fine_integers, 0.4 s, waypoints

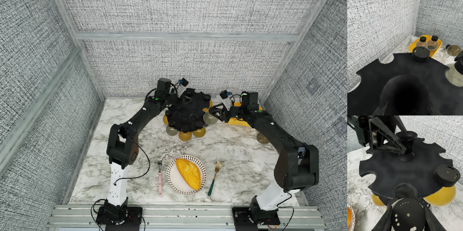R 441 -142 240, 49 76 -43, 83 -55 -3, 41. L 519 -14 252, 47 -80 -38, -85 -52 2, 38. Camera -126 66 888, 63 0 -77, 0 -100 0
44107,-14222,24040,-20255,-10608,-12585,4093,51912,-1362,25158,19468,-10775,12881,3758

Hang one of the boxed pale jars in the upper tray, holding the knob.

43993,-13868,24392,-20114,-10634,-12627,3458,51840,-1365,24753,19585,-10804,12681,3195
